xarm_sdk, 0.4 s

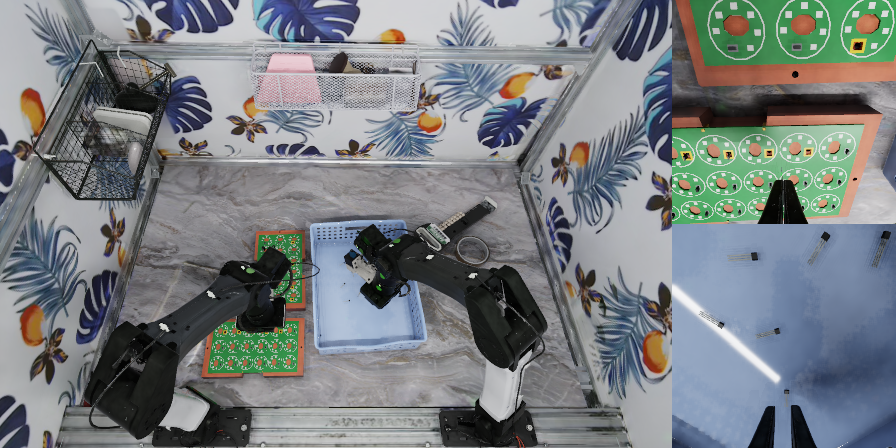R 290 -81 39, 3 7 -100, 71 -70 -3, 12. L 207 179 66, 0 -6 -100, 2 -100 6, 2. Camera -110 43 981, 55 -2 -84, 0 -100 2
right.set_servo_cartesian([289.7, -81.2, 39.3, -178.4, -4.1, 45.3])
right.set_gripper_position(110)
left.set_servo_cartesian([206.8, 178.6, 66.4, 176.3, 0.0, 1.4])
left.set_gripper_position(17)

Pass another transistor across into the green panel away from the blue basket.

right.set_servo_cartesian([278.9, -93.6, 27.6, -179.2, -0.8, 45.3])
right.set_gripper_position(105)
left.set_servo_cartesian([206.7, 186.0, 61.1, 178.7, -0.7, 1.4])
left.set_gripper_position(0)
